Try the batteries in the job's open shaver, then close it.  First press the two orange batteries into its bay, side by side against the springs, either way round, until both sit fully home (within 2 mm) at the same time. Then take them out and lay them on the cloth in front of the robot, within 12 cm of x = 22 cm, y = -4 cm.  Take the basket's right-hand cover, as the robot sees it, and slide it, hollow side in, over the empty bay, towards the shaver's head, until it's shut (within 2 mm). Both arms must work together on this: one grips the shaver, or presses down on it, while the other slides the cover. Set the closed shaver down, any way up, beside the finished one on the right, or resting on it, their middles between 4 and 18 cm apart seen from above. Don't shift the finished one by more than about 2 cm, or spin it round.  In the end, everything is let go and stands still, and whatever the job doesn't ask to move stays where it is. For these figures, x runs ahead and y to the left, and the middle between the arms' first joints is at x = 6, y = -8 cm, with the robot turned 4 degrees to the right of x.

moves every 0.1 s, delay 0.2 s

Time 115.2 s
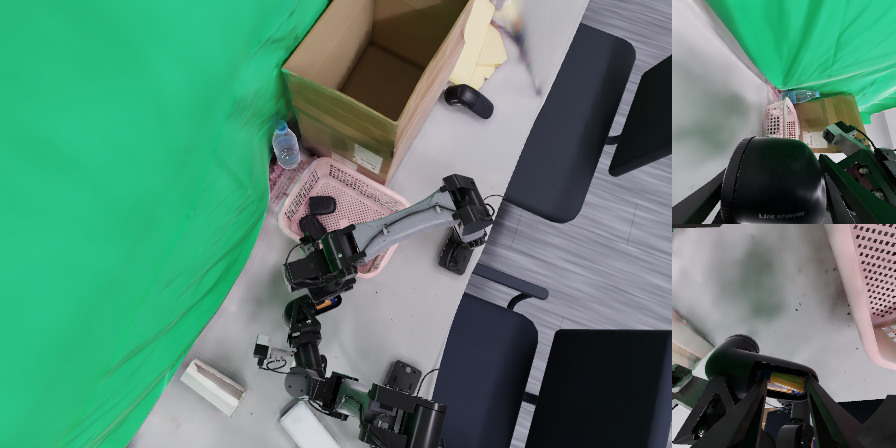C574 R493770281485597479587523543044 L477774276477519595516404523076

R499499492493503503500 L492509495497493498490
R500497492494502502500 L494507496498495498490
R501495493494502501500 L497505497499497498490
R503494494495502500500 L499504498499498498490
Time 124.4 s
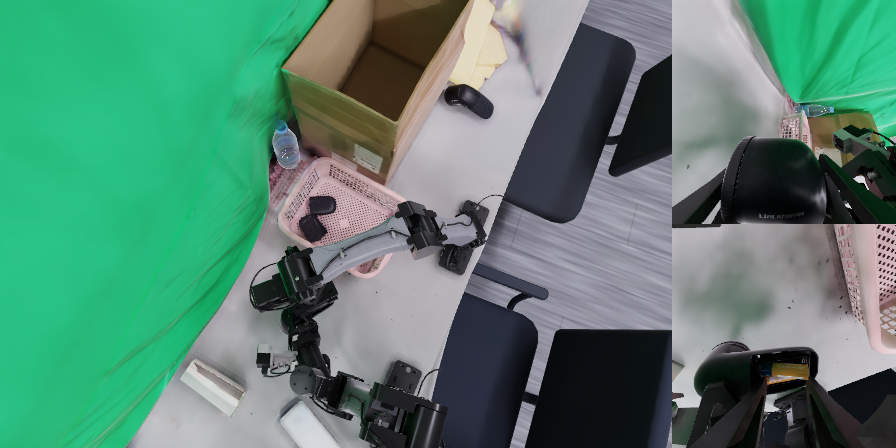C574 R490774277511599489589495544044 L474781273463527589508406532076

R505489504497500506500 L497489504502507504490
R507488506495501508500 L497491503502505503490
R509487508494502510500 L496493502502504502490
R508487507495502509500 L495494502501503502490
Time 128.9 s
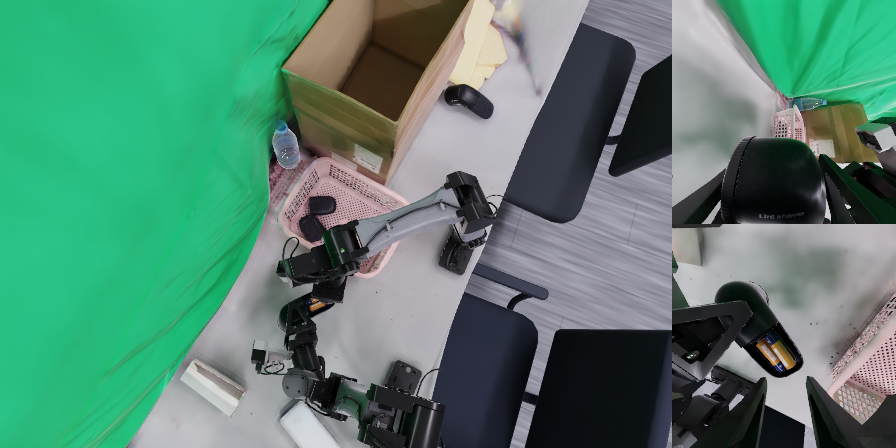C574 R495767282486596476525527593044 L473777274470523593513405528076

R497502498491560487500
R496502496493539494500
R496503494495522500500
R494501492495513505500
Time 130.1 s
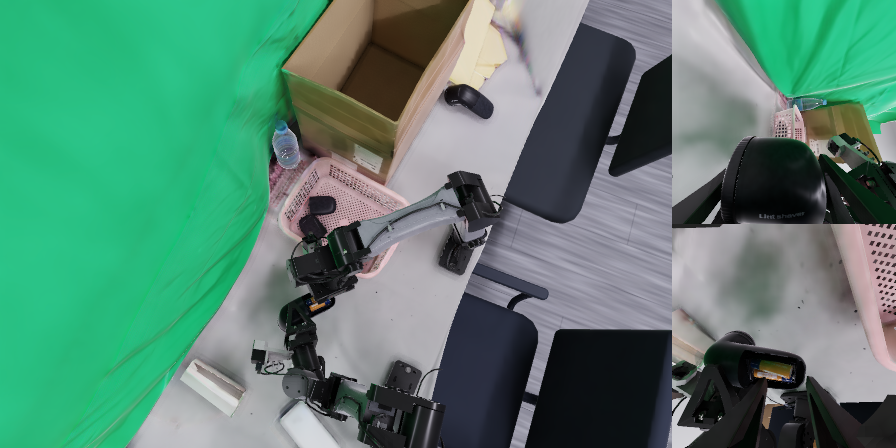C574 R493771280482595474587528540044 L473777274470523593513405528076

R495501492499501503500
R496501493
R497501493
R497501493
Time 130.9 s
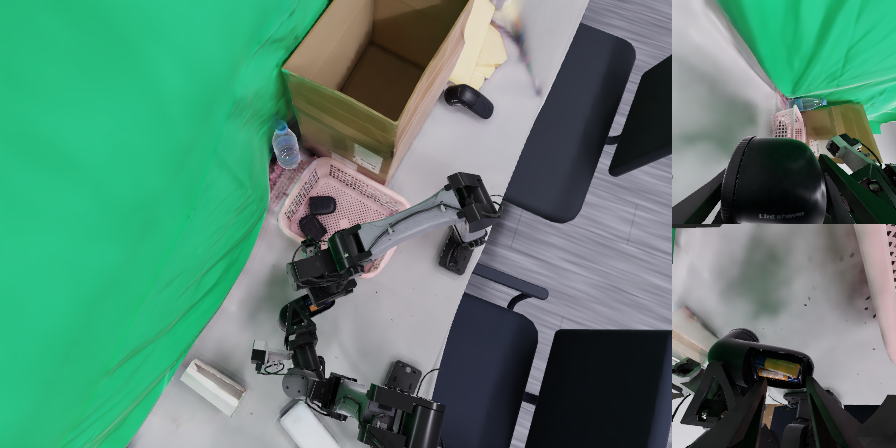C574 R492771278479594473587530540044 L473777274470523593513405528076

hold
hold
hold
R500501500
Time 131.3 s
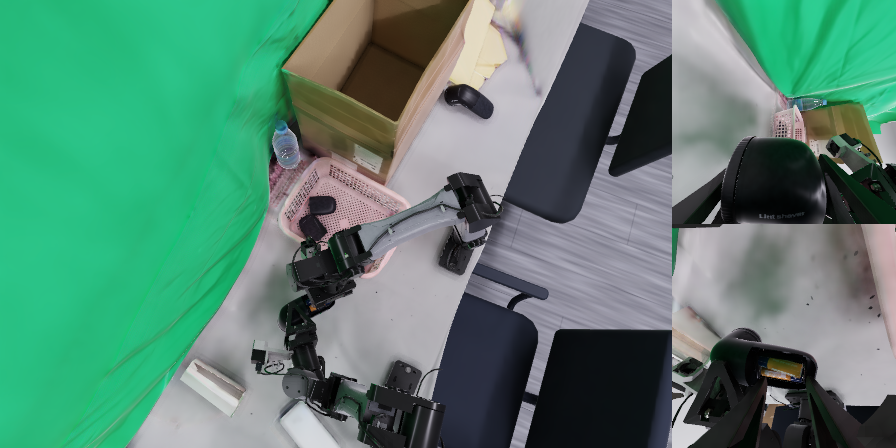C574 R492771278478594473587531539044 L473777274470523593513405528076

R499502499
R499503499
R498504498
R497507498
R497510498
R496514498
R496516498 L501500501
R494516497 L502500501
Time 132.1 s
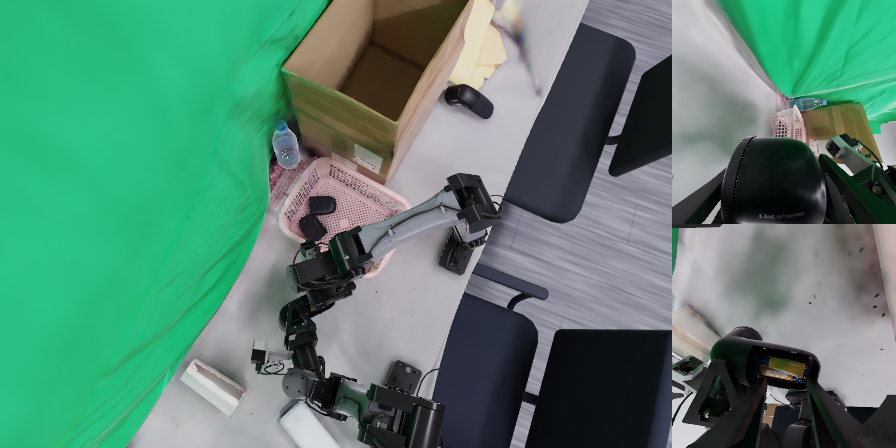C574 R492771277478593472586532539044 L473777274470523593513405528076

R493517496 L504499503
R491516495 L505498504
R489516494 L507497504
R488514493500500500500 L508495506502502501490
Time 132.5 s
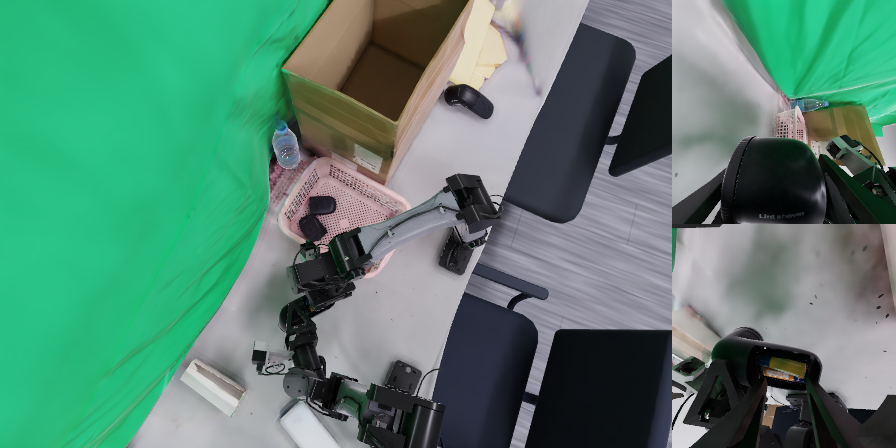C574 R491772277477593472586532539044 L473778273468524592512405529076

R486511491 L510493507502503502490
R483509490 L511490509503505503490
R481507488 L513489509504506502490
R481505488498500503500 L512487509504506503490
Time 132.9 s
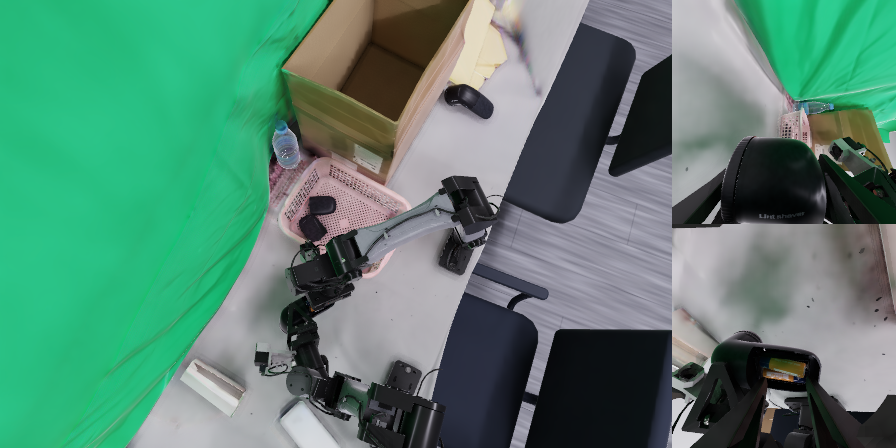C574 R491775277479594474587530539044 L474781273465527590510406532076

R481503488498500504500 L511485510505507503490
R481501488497500505500 L511483510506508503490
R481501487497500505500 L511483510506508503490
R481501487497500505500 L511483510506508503490
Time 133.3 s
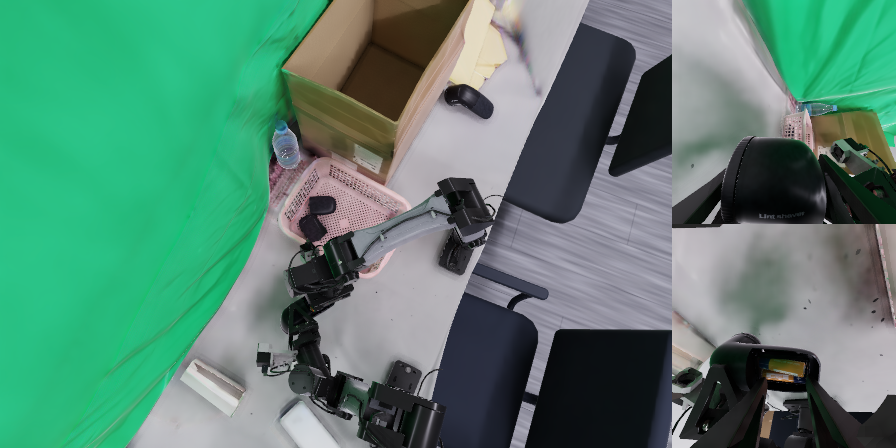C574 R491776277481595475588527539044 L474782273463529589509406534076

R481501487497500505500 L511484510506508503490
R480501487497500505500 L511484509506508502490
R480501487497499506500 L510484509506508502490
R480501487497499506500 L510484509506508502490
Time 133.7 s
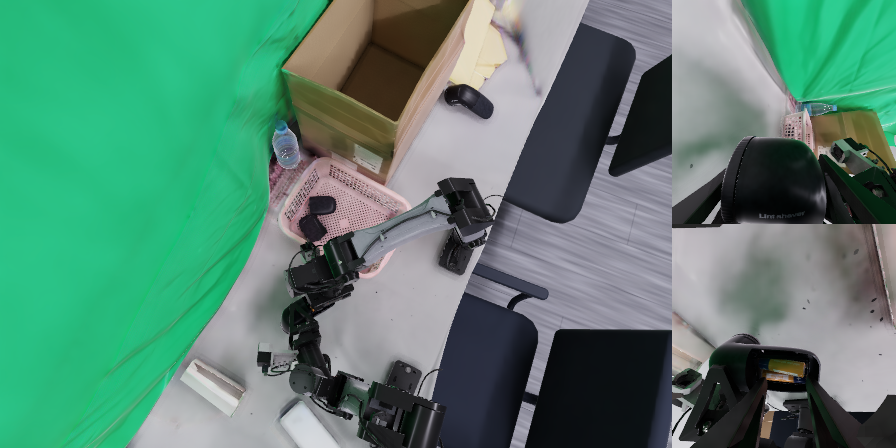C574 R491776277482595476588527539044 L474782273463528589509406534076

R480501487497499506500 L510484509506508502490
R480501487497499506500 L509484509505508502490
R481501488496499507500 L509484508505508502490
R478500487496500507500 L511485509505508502490
R475500486496500507500 L513485511505508502490
R475500485496500507500 L514485511505508502490
R474500485496500508500 L514485511506508502490
R472499484495499508500 L513485510506508501490
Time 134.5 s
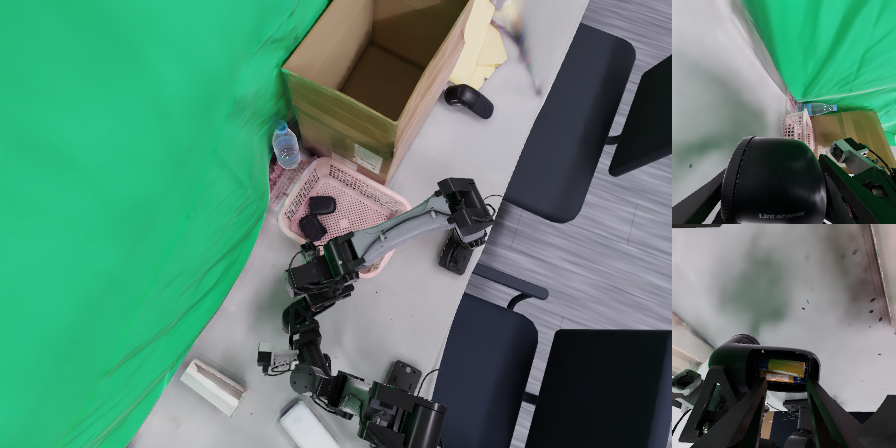C574 R492776278482595476588526539044 L474782273463528588510406534076

R471499483496499506500 L512485509506508501490
R471498483497499504500 L511485509506508501490
R471498483499498501500 L511486509505508502490
R472499484500498500500 L512487509505509502490
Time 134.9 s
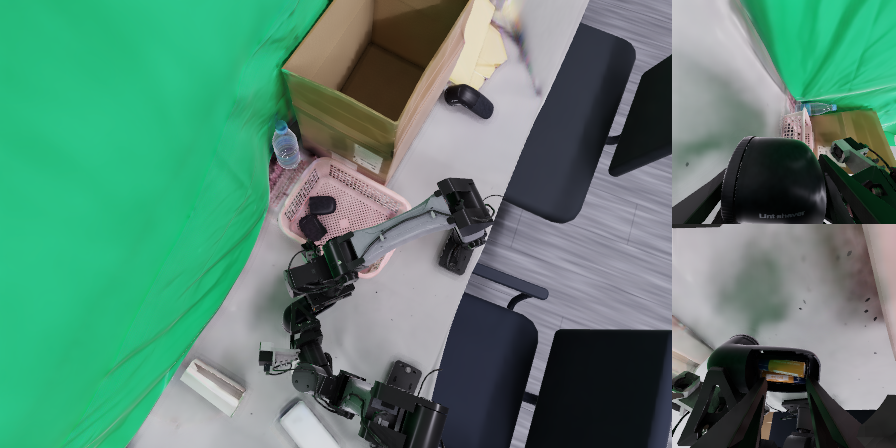C574 R492776278484596477589524539044 L475782274463528588509406534076

R473499484500497499500 L512488509504509502490
R474499485500497499500 L512489508504509501490
R475499485500497499500 L513490509503509502490
R475500484500496499500 L513490509503510503490
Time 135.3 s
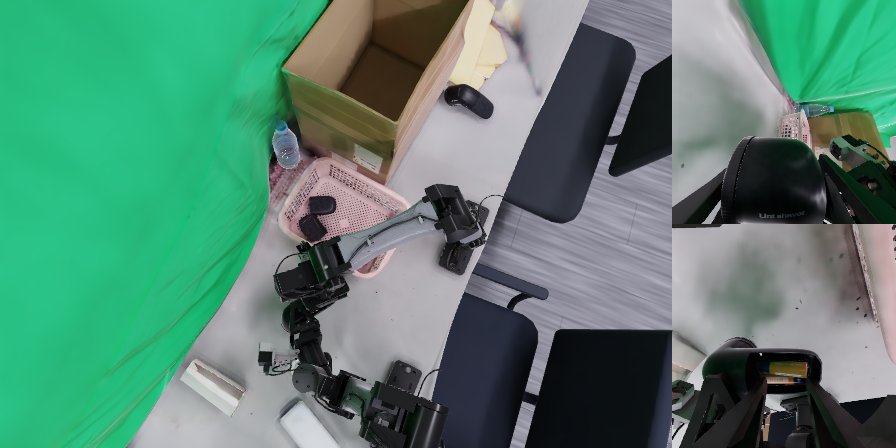C574 R491775278493598481590514540044 L475781274462527589508406532076

R475501484500496499500 L513491508503510504490
R476502484500496499500 L513491508502510504490
R476503484500496499500 L513492509502510503490
R476504484500495499500 L513493508502510503490
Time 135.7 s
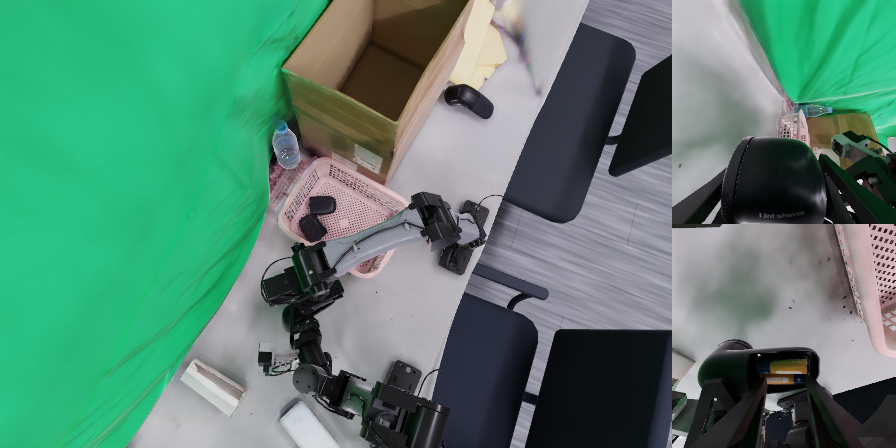C574 R491774278504599487591502541044 L474780274462526589508405531076

R477505485498496502500 L513494508502510503490
R477506485496496505500 L514494508502510503490
R477507484495497508500 L514494508502510502490
R477507484495497508500 L514494508502510502490
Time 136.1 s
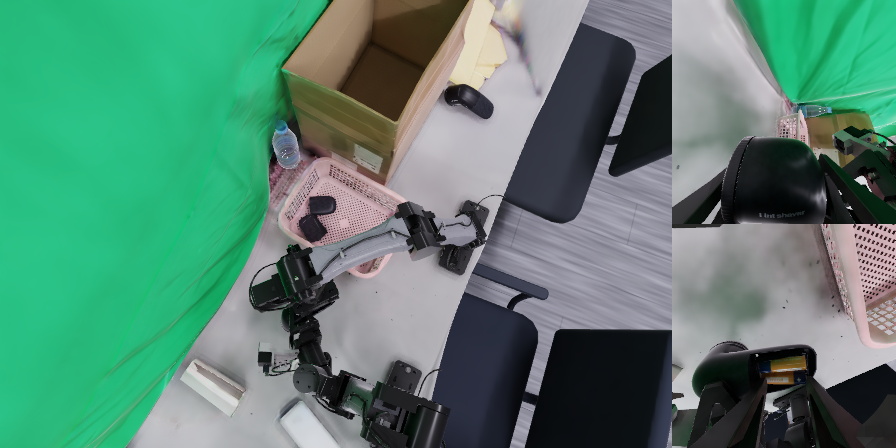C574 R490773278513599491590492543044 L474779274462525589508405531076

R477508484495497508500 L514495508502510502490
R477508485495497508500 L514495508501510502490
R477508485495497508500 L514495508502510502490
R477508485495497508500 L514495508502510502490
R477508485495497508500 L514495508502510502490
R477508485495497508500 L514495508502510502490
R485506489495497508500 L508494505501510502490
R492504493495497508500 L501493502501510502490
R495501495495497508500 L499493501502510502490
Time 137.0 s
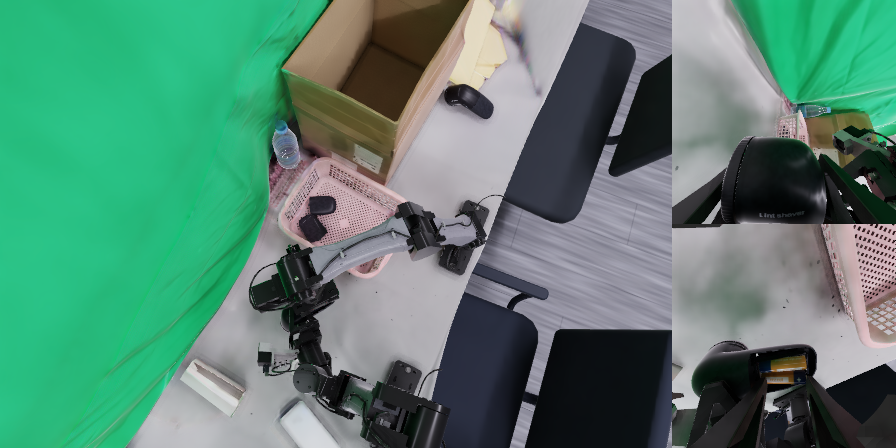C574 R490772278513599491590492543044 L474779274462525589509405531076

R494496497495498508500 L495489500502508504490
R495494499496498507500 L494490501501507505490
R500494502496498506500 L494494500500505504490
R502493504495499508500 L495496500500504503490
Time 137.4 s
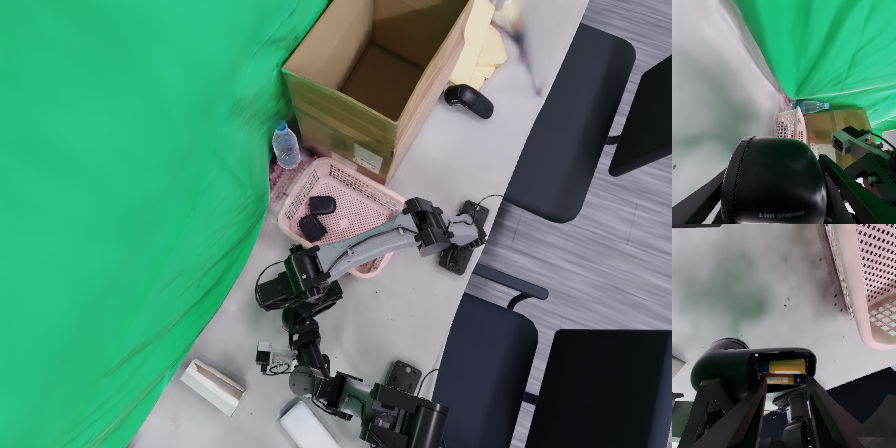C574 R492772277508599489590497544044 L475779274467524591509405529076

R503492505493500511500 L495498499500503502490
R501493504494500509500 L494499499
R496490503495499508500 L493500498
R493489503496499506500 L491501497498499502490
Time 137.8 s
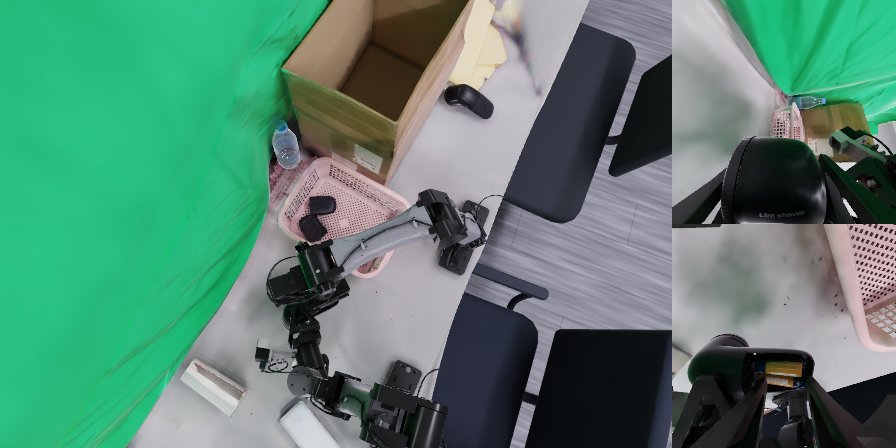C574 R494771278501599486590505544044 L476777275471522593512404526076

R496490505496499504500 L490502496498498502490
R497491506497477506500 L492503496498498501490
R498491506499455509500 L496505497
R499493505500437512500 L498505498
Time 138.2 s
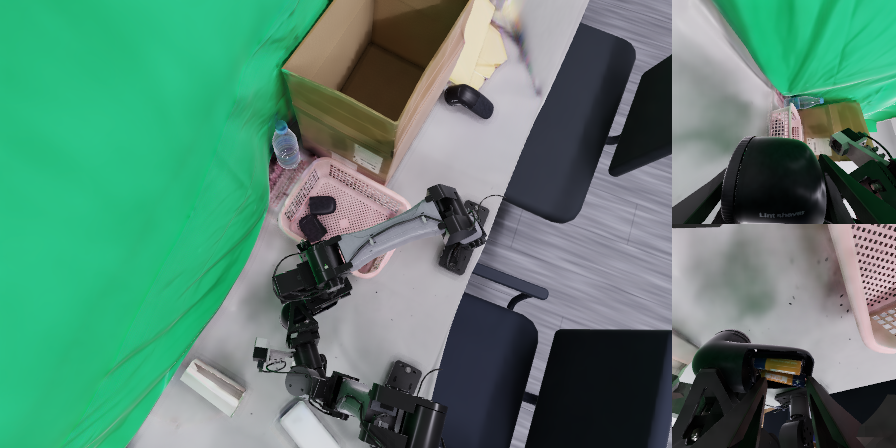C574 R493769278496599484589511545044 L475776275471521593513404526076

R500494504501428513500 L499504499
R500494504501423514500 L499503499
R500494504501420515500 L499502499
R500494504502419515500
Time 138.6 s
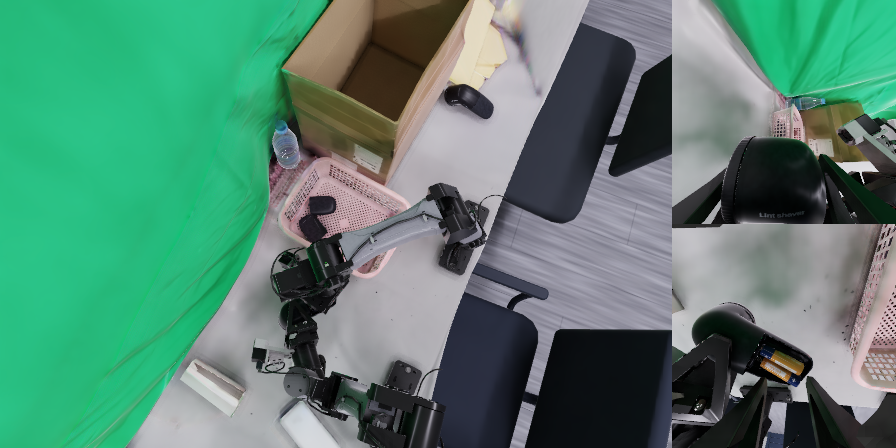C574 R494769279496598482551517584044 L474777274471522593514405527076

R500494504502418515500
R501494506500441515500
R502494509498463515500
R503494511495482514500
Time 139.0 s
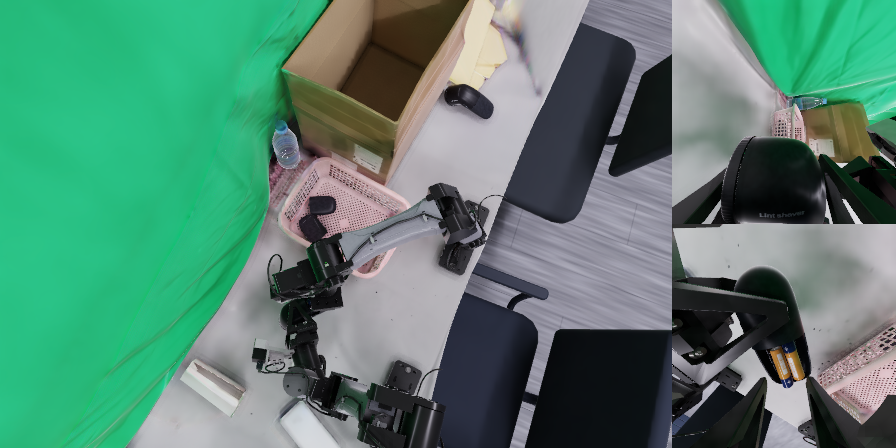C574 R494769279496598482479517596044 L474777274471523593513405528076

R496491508495491512500
R491491504495495509500
R490493500496496506500
R494496501497497503500
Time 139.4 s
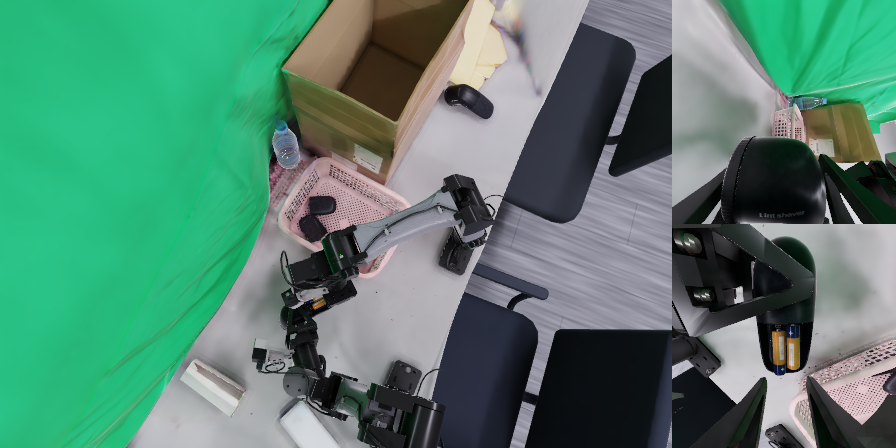C574 R497769282491597479458515589044 L474777274471523593513405528076

R496496502497498502500
R497496502497499501500
R498496501
R499497500
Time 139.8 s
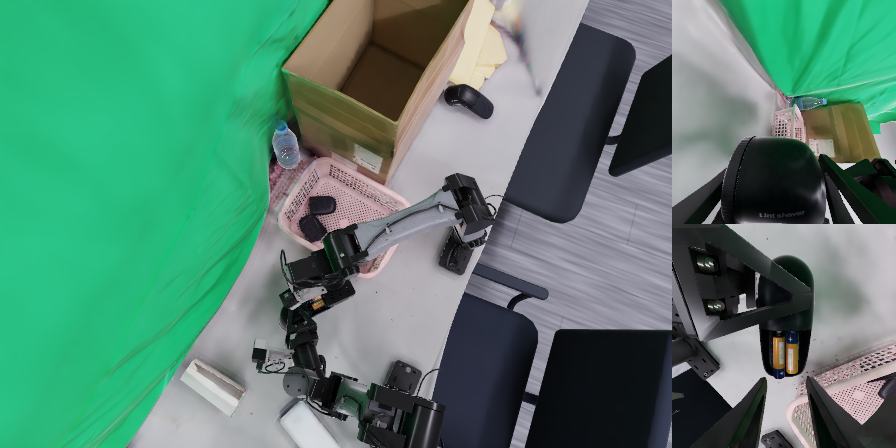C574 R495769282488597478455515588044 L474777274470523593513405528076

R500497499
R500497499
R500498500
hold
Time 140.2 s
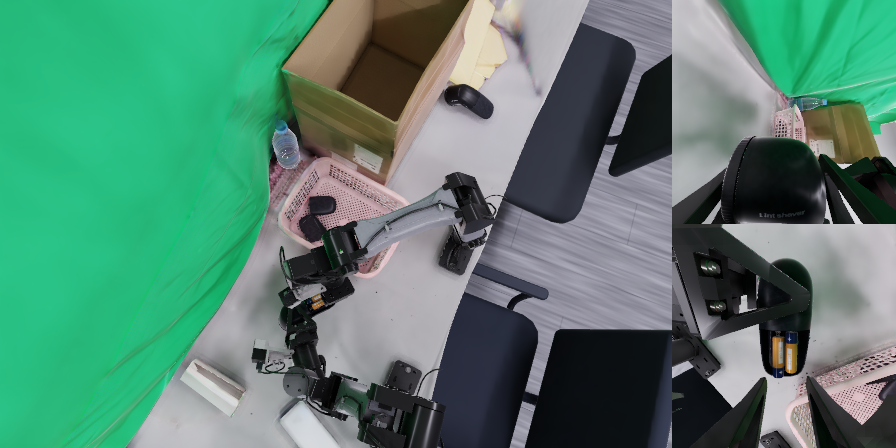C574 R495768282488596476455516588044 L474777274470523593512405528076

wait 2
R498505498499501499500
R496508497497502498500
R496511496496503498500
R497514496497503497500
R499517496499502497500
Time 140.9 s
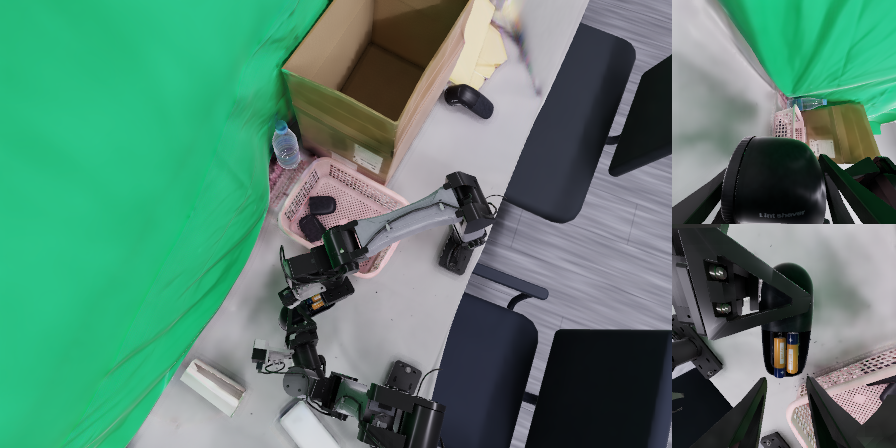C574 R494768282488596474455518587044 L474777274470523593512405528076

R499516496500502497500
R499518496500502497500
R499519496500502497500
R500519495500502497500
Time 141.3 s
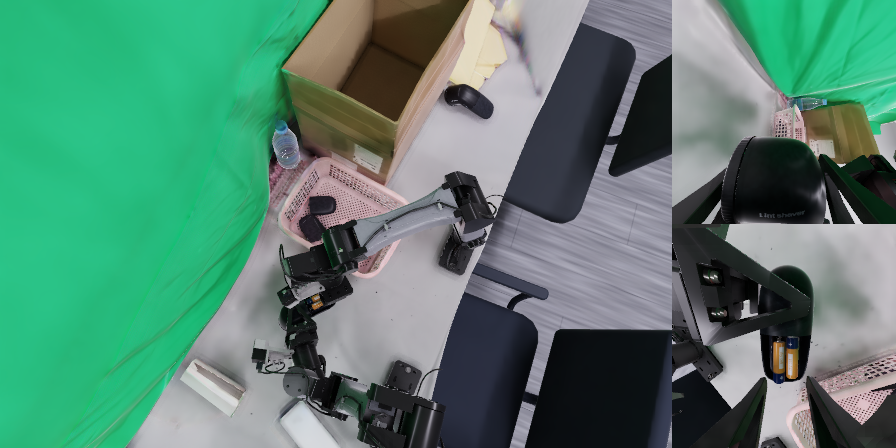C574 R494769282487595472455519587044 L474777274470523593512405528076

R500517496500502497500
R500514496500502497500
R501512496501502497500
R501512496501502496500
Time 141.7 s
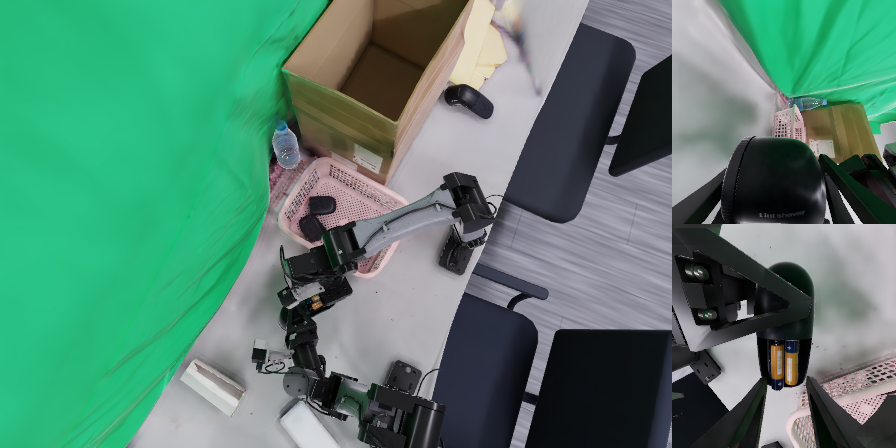C574 R494771281487595472455519587044 L474777274470523593513405528076

R502512497501502496500
R501512497501502496500
R501512498501501496500
R501511498501501497500
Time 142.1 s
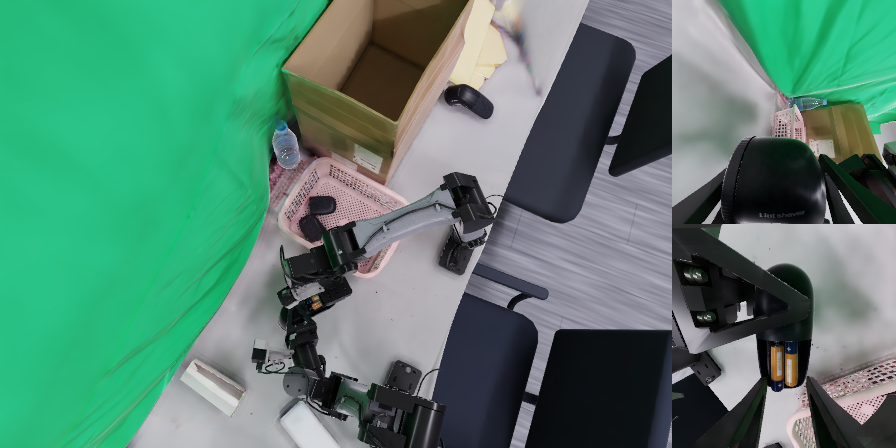C574 R493771281486595472456520588044 L474777274470523593513405528076

R501508498
R501503498
R501503498
R501502498
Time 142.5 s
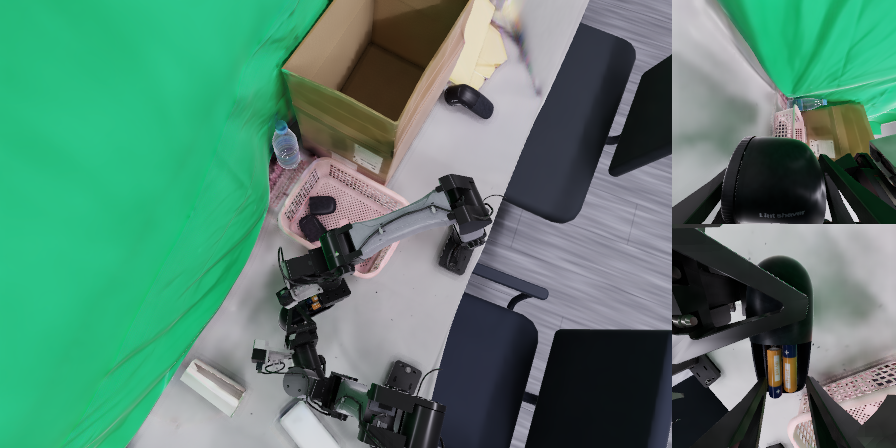C574 R493773281488595473458520589044 L474777274470523592513405528076

R501503499
R501503499
R501503499
R501502499
R501502499
R501502499
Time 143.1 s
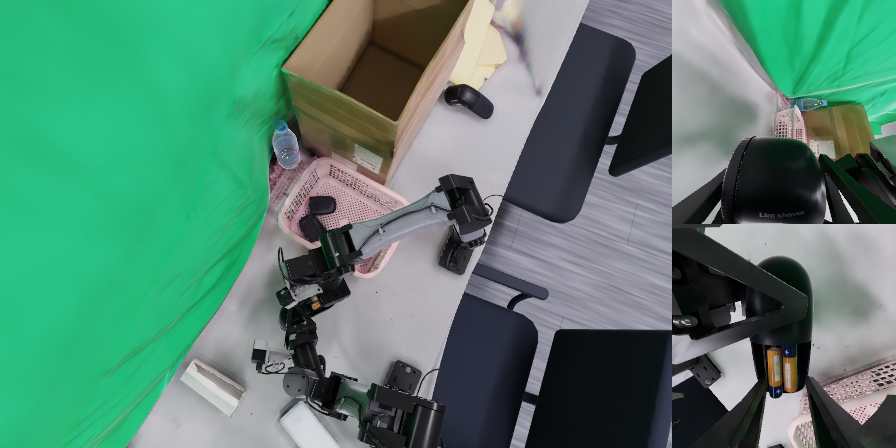C574 R493773281488595473458520589044 L474778274470523592513405528076

R501502500
R501502500
R501502500
R501502500
R501502500500499499476
R501502500500499499476
R501501500500500499487
R501501502500500499494 L501498501
R501501502500500499494 L501498501
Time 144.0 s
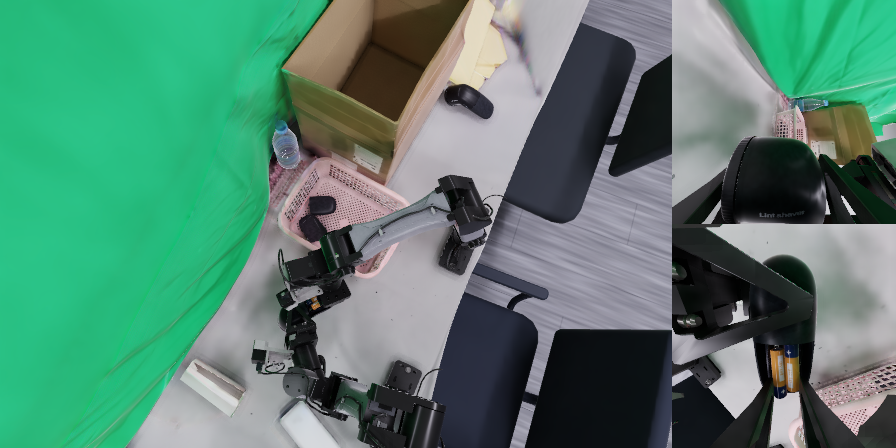C574 R493774281488595473458520588027 L473778274469524592513405529076

R500501502500500499494
R500501502500500499504
R501500501
R501501502
R500501502
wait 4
R504493505
R508485509
R518480514
R526475520
R540476524502500502500
R550480526505501504500 L499502499
R551484527507502503500 L494506496497497501490
